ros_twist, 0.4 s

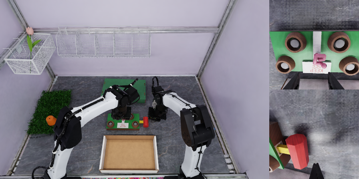R 323 -167 41, -3 25 -97, -8 -97 -25, 0. L 318 13 87, 14 4 -99, -3 -100 -5, 44. Camera -128 -54 864, 65 -1 -76, -1 -100 0

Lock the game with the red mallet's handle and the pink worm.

right_twist: {linear: {x: -0.001, y: -0.002, z: -0.002}, angular: {x: 0.01, y: 0.00, z: 0.02}}
right_gripper: {position: 0.000}
left_twist: {linear: {x: 0.000, y: 0.000, z: 0.001}, angular: {x: 0.00, y: 0.00, z: -0.02}}
left_gripper: {position: 0.043}
